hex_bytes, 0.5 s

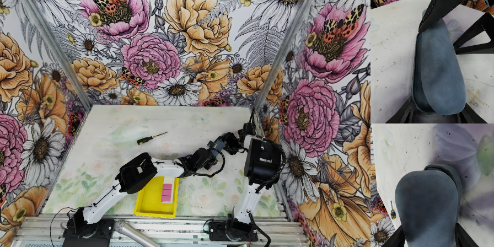R 219 848 554, -53 71 47, 52 71 -47, 61. L 152 882 500, 58 51 64, 74 1 -68, 57. Camera 895, 1 77 64, 100 -1 0

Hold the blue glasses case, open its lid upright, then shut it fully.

80384A754D7E7FA8106747FB8018027FE8007FF81C
